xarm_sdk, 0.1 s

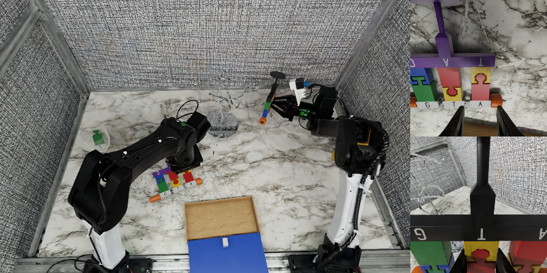R 552 -224 127, 44 90 -8, 84 -44 -32, 30. L 303 107 81, 11 2 -99, 36 -93 2, 36. Camera -92 49 844, 57 -1 -82, -2 -100 0
right.set_servo_cartesian([551.5, -223.8, 126.7, -103.7, -70.7, -12.9])
right.set_gripper_position(271)
left.set_servo_cartesian([303.4, 106.5, 81.4, 178.7, -6.5, 21.1])
left.set_gripper_position(321)

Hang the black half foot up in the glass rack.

right.set_servo_cartesian([537.5, -206.0, 151.6, -77.2, -89.6, -31.1])
right.set_gripper_position(0)
left.set_servo_cartesian([303.5, 106.5, 81.5, 178.8, -6.5, 21.1])
